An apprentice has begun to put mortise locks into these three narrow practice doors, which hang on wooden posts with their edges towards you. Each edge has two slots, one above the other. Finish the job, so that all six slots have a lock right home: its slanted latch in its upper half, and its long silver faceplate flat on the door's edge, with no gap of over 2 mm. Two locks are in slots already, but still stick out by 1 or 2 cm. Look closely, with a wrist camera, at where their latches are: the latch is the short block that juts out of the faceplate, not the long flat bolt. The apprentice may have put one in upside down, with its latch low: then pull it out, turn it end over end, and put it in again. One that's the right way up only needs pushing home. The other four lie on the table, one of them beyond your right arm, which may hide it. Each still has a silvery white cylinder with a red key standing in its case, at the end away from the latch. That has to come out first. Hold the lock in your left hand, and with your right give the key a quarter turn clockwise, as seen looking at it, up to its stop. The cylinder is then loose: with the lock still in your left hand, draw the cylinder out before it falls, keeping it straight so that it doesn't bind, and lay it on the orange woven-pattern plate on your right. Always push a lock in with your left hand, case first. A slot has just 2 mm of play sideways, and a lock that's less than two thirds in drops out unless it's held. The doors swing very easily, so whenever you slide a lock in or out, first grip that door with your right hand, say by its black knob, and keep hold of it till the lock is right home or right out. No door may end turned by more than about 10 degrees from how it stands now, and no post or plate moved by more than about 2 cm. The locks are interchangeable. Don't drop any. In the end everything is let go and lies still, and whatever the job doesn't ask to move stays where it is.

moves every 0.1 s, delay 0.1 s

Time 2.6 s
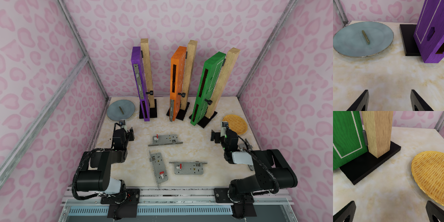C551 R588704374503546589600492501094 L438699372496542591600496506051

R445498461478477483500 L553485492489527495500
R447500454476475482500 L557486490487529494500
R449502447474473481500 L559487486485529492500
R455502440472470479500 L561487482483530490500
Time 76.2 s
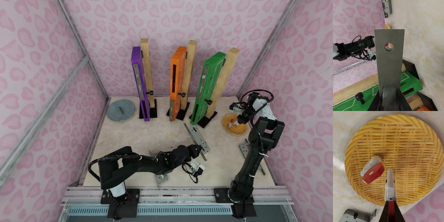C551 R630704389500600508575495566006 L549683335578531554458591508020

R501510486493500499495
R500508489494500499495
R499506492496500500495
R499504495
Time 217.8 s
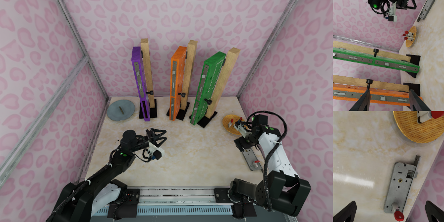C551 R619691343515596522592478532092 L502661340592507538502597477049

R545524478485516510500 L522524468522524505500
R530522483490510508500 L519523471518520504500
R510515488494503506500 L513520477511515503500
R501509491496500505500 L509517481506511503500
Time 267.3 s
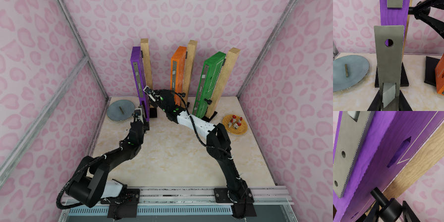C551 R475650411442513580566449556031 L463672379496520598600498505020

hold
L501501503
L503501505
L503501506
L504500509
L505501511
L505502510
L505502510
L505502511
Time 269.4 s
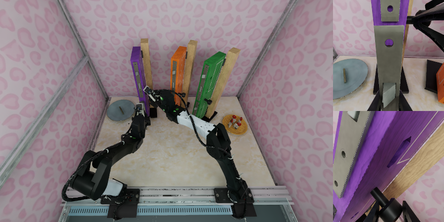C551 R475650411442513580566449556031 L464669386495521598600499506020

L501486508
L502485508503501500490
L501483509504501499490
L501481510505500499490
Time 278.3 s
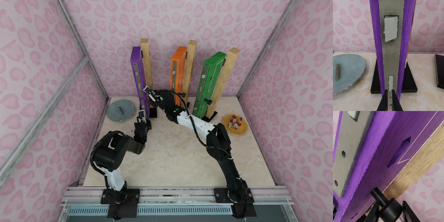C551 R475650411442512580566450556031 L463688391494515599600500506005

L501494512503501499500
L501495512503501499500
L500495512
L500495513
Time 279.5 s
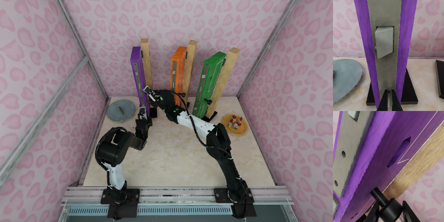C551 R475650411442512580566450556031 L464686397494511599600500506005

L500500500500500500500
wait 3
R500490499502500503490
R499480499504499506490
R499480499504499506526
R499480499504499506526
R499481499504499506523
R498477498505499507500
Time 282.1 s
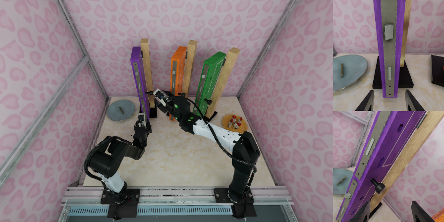C551 R490635390441503580570452553055 L464685383494512599600501506039

R495518499497500496500 L501497498
R495518499497500496500
R495518499497500496500
R496518499497500496500
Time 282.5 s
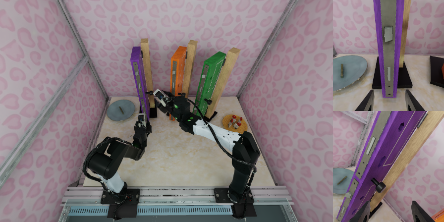C551 R490635390441503580570452553055 L464684383494511599600500506039

R497516500497500497500
R498513501498500497500
R498511502
R498509502
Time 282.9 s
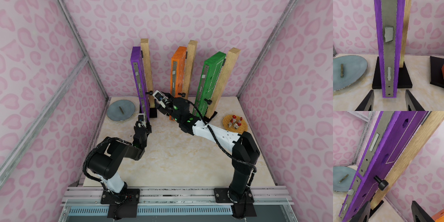C551 R489637389441505580569451554055 L464684383494511599600500506039

R498508502
R498508502
R498507502
R498506501
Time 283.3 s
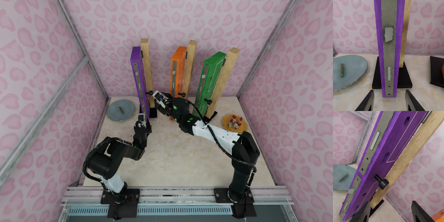C551 R489638390441506580568451554055 L464684383494511599600500506039

R499503501
hold
hold
hold
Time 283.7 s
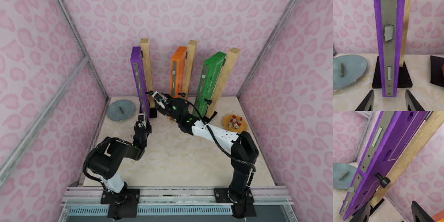C551 R489640390441507580568451554055 L464684383494511599600500506039

hold
hold
hold
hold
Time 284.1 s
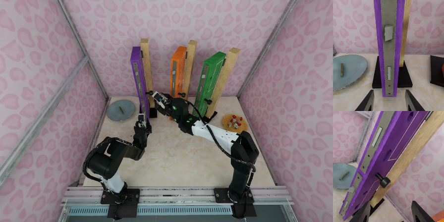C551 R489640390441507580568451554055 L464684383494511599600500506039

hold
hold
hold
hold
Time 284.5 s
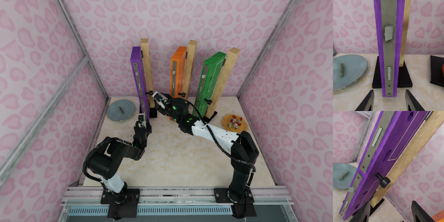C551 R489640390441507580568451554055 L464684383494511599600500506039

hold
hold
hold
hold
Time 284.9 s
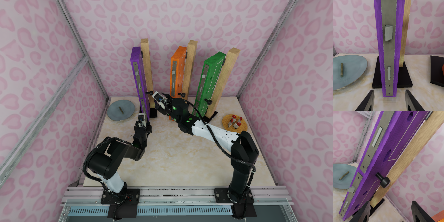C551 R489640390441507580568451554055 L464684383494511599600500506039

done
